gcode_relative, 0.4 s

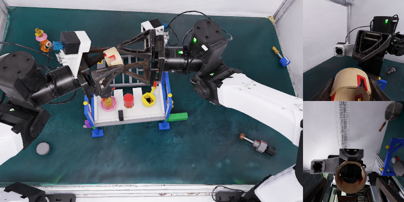R 304 59 298, 0 100 0, 0 0 -100, 82. L 301 86 299, 50 -87 0, -87 -49 1, 51. Camera -14 21 724, 44 -5 -90, -2 -100 5

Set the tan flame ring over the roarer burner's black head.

T1 G91 G1 X0.2 Y12.6 Z0.0 A-0.4 B0.4 C0.2 S83.1
T2 G91 G1 X1.5 Y0.4 Z-1.2 A0.2 B0.3 C0.5 S10.3
